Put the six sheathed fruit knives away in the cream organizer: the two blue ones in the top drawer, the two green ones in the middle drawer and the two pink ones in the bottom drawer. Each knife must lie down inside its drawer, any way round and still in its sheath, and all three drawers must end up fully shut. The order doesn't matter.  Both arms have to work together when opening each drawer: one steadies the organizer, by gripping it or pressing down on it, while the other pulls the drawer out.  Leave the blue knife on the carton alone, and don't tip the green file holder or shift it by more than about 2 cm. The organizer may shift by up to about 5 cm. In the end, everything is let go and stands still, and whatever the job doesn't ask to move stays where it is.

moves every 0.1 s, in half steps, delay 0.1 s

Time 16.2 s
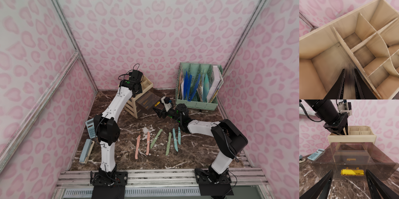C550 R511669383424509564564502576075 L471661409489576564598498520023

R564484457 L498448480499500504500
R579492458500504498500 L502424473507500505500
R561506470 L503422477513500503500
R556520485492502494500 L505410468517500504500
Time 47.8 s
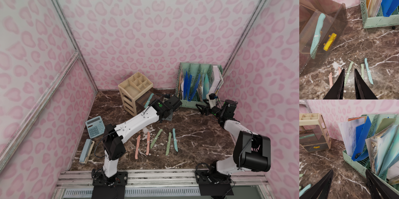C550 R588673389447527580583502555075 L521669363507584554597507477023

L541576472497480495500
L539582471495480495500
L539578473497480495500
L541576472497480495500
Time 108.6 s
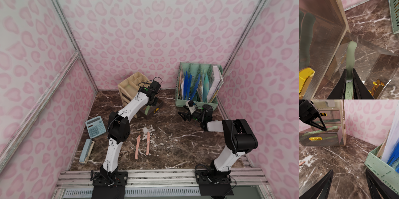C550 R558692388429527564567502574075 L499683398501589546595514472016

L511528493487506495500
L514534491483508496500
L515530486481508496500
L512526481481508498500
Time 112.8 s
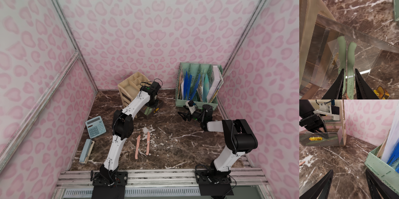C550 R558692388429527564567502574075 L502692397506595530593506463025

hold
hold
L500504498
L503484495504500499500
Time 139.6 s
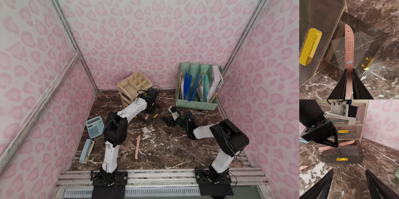C550 R528694378429528565568501573075 L496697387504594533595507471015

L508490527505504497490
L509488521505504497490
L510486516505502495490
L511486514505502495490
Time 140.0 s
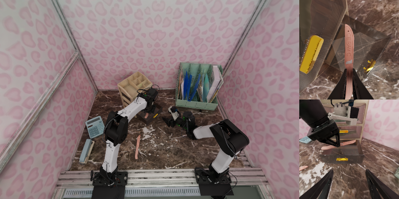C550 R528694378429528565568501573075 L496697389504594533595507470015

L511486514505502495490
L509486514505502497490
L509488514505502497490
L506494509
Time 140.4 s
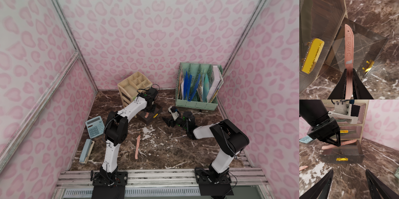C550 R528694378429528565568501573075 L497696390505594535595506470015

L503498505
hold
hold
hold
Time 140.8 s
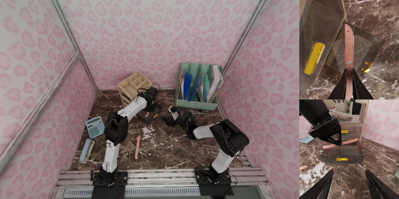C550 R528694378429528565568501573075 L498696390506593535595506469015

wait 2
L501528504500502500509
L499554504500504500500
L498558502
L491568498496506501500
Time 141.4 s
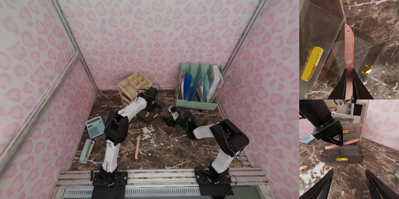C550 R528694378429528565568501573075 L498699392507593536595506468015

L492560502498508500500
L491552504500510500500
L493546504500510500500
L494542501498510500500
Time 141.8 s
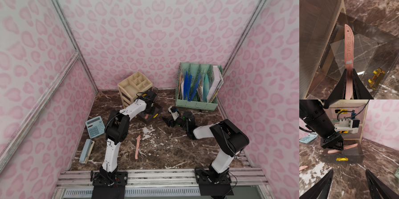C550 R528694378429528565568501573075 L496706393508593536594506466015

L495536497498508500500
L495534495498506500500
L494534493497506503500
L494534493497506503500
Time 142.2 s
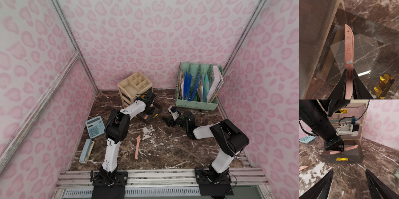C550 R528694378429528565568501573075 L496709394509593537593506463015

L492536492497506503500
L492530490
L493524489
L495518489
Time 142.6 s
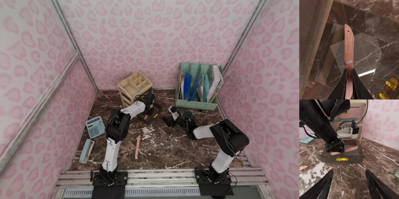C550 R528694378429528565568501573075 L495712395510592537592506461015

L495518489
L495518487
L495518487
L495516489
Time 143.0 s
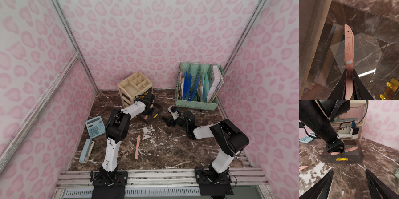C550 R528694378429528565568501573075 L495712394510593537592506460015

L496510493
L499504496
L500502498
hold
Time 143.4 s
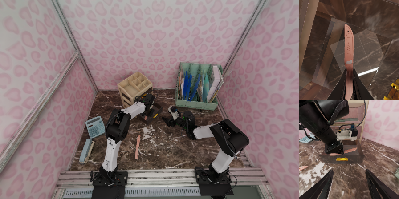C550 R528694378429528565568501573075 L495714393509593535591506460015

hold
L500500500500500500514
L500500500500500500508
hold
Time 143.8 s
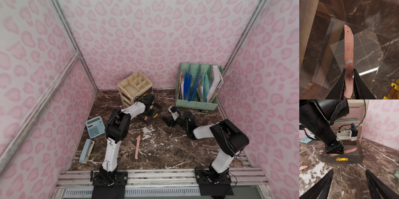C550 R528694378429528565568501573075 L495714393509593535591506460023

hold
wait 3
L503472495
L508446492
L513410487
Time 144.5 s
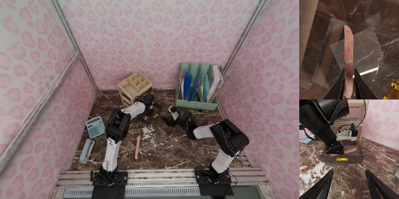C550 R528694378429528565568501573075 L495714393509593535591506460024

L519374485
L520360481
L518358471
L505386450500492498500
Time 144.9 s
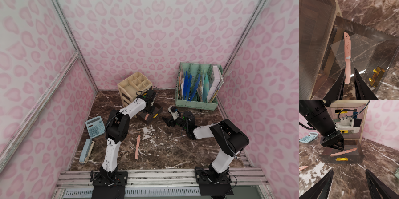C550 R528694378429528565568501573075 L498699393510593535591506459024

L491418430498488498500
L476448411494482499500
L470466400496480499500
L471474406496480499500
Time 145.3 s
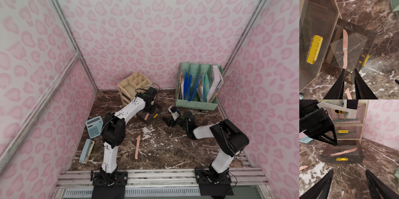C550 R528694378429528565568501573075 L497692384509594533593504462024

L472480410499480496500
L475482417503480495500
L473488414503480495500
L483482442507484496500
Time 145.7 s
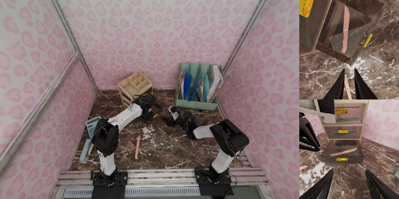C550 R528694378429528565568501573075 L492694368506596528595503469024

L484488448507484494500
L481494445509486496500
L476504428505486497500
L481494445507488496500
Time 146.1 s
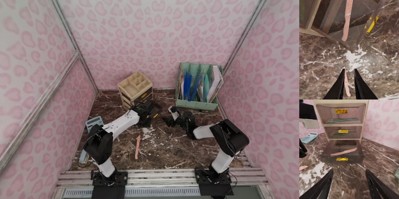C550 R528694378429528565568501573075 L488696358505596528597502474024

L485494450509488494500
L480502447509486496500
L474512428505486497500
L482502447507488496500
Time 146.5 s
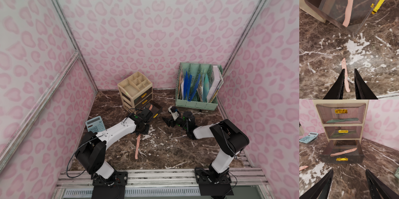C550 R528694378429528565568501573075 L485699347505596527598501478024

L481502451507488496500
L480506447507488496500
L473514434506488499500
L478506448506488499500
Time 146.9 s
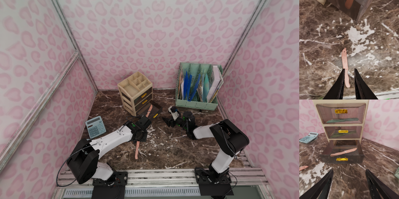C550 R528694378429528565568501573075 L482703337505596527598500481024

L481502459507488496500
L482502465506488499500
L482504463506490499500
L485502469504490499500
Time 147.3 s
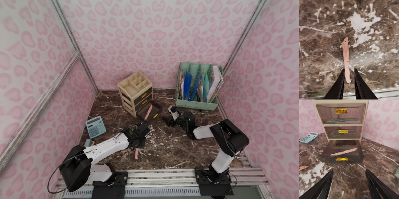C550 R528694378429528565568501573075 L479705328505596528599499484024

L484502475504490499500
L485500481504492501500
L485500481504492501500
L486498483504494501500
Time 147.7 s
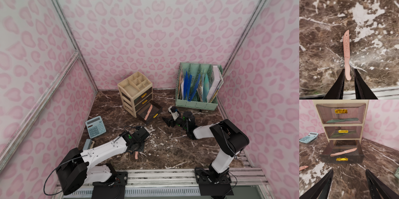C550 R528694378429528565568501573075 L478707325505596527599499486024

L484498483504494501500
L484498483504494501500
L485498487505494503500
L486496491505494503500
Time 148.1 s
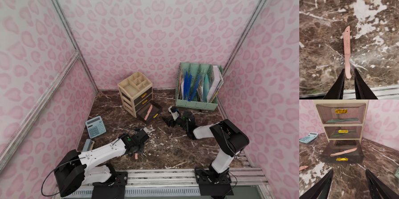C550 R528694378429528565568501573075 L478707322506596528599498487024

L487494495505496503500
L487494497505496503500
L487494497505498503500
L487494497
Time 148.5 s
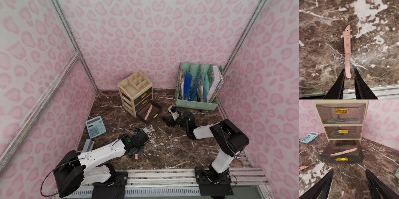C550 R528694378429528565568501573075 L477707322506596529599498488024

L489496496
L491498498
L493500497
hold
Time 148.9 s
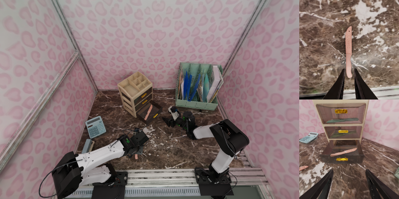C550 R528694378429528565568501573075 L477707322505595530599498489024

hold
hold
hold
hold
L503518505500500500514
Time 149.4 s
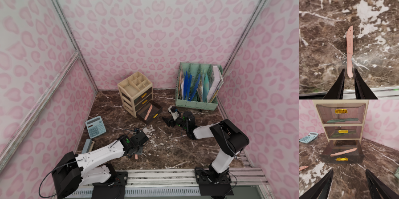C550 R528694378429528565568501573075 L476707322504595530599499489024

L502534510500500500514
L503544514498500500508
L508540517
L513528522503502495500
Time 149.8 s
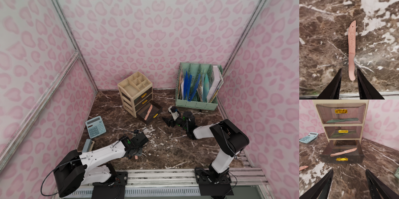C550 R528694378429528565568501573075 L475712321501596528599502490037

L515522519503504493500
L514520517503504493500
L512520516501504496500
L511520514
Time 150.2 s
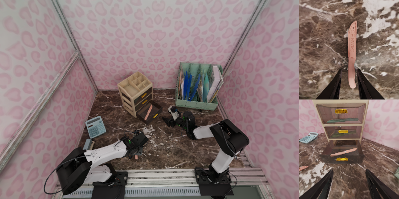C550 R528694378429528565568501573075 L475715323502596530599501489037

L511520512
L510516510
L510510508
L510506508
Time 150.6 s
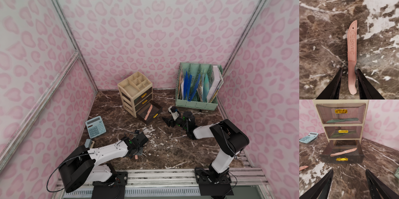C550 R528694378429528565568501573075 L475718324502595530599501488037

L510504506
L507506505
L507506503
L507504503
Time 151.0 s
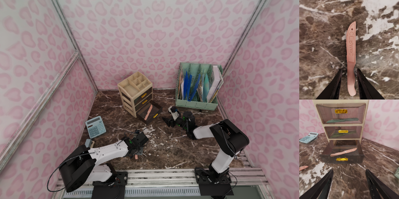C550 R528694378429528565568501573075 L476718324503595530599501488037

L504502501
hold
hold
hold
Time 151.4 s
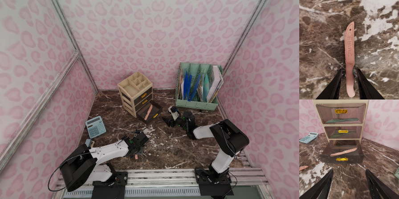C550 R528694378429528565568501573075 L476718324504595529599499488037

hold
hold
L500500500500500500462
L500500500500500500462
L500500500500500500484
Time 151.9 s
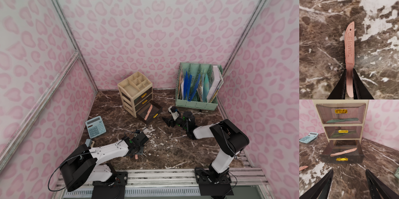C550 R528694378429528565568501573075 L477718324504595529599499487015

L500500500500500500485
L500500500500500500485
L500500500500500500485
L500476498
L499450494
L504424507504500499490
L513406522506502499490
L521400547510506500490
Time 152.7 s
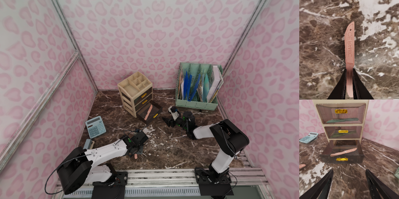C550 R528694378429528565568501573075 L477712325505595530599499487015

L520404561511508504490
L521404577513510505490
L523406585514512507490
L521422583514514507490
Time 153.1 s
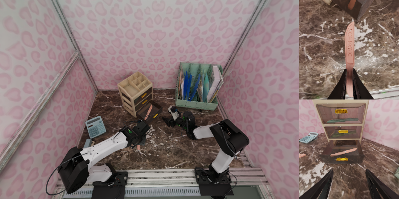C550 R528694378429528565568501573075 L482698335508593535599497485015

L518436582514514507490
L517450574514512507490
L517462578513512505490
L521466585515512503490
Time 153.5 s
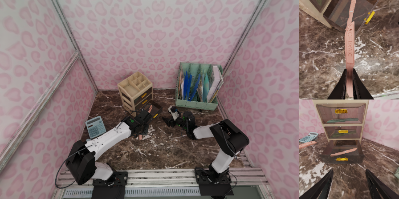C550 R528694378429528565568501573075 L486689349508591540598501479015

L522470591515510503490
L528476596516510500490
L531480602518510498490
L530484600520510496490
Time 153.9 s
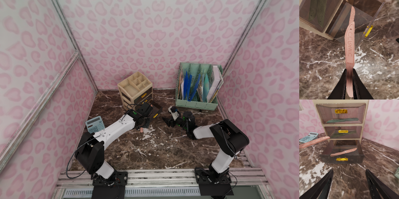C550 R528694378429528565568501573075 L488689362507590542597504475015

L531486602519510494490
L535486601519510494490
L534484599519510494490
L532480577517508494490
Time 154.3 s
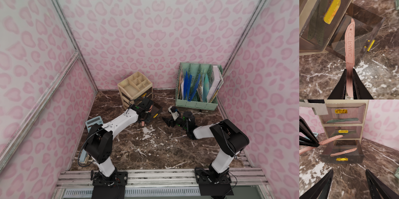C550 R528694378429528565568501573075 L490692375508589546596506473015

L527478566515508495490
L526478560515506493490
L526478560515506493490
L522482554513504493490
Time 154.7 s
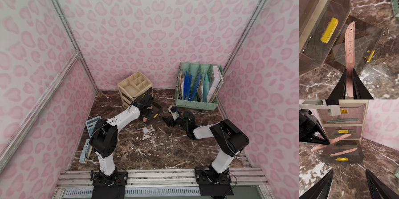C550 R528694378429528565568501573075 L492693382509587548595506470015

L521480547511504495490
L520478543511504493490
L519476541511504493490
L517478539511504493490
